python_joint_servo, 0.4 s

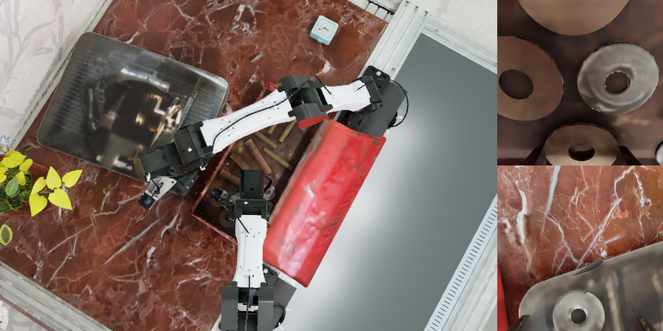R joints 52 135 126 -56 -3 -33, 332 143 118, 21 37 -90, 98 -10 18, 74. L joints -61 87 43 -47 1 -62, 102 112 19, -3 1 -100, 1 -100 -1, 51. Camera 102 123 1292, 6 -10 -99, -86 -51 0
right.servo_j([0.915, 2.351, 2.196, -0.983, -0.059, -0.573])
right.gripper.move(0.074)
left.servo_j([-1.070, 1.519, 0.746, -0.819, 0.012, -1.081])
left.gripper.move(0.051)

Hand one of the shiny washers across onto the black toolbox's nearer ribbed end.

right.servo_j([0.814, 2.094, 1.895, -0.849, -0.222, -0.638])
left.servo_j([-1.025, 1.427, 0.948, -1.101, 0.016, -1.035])
left.gripper.move(0.040)
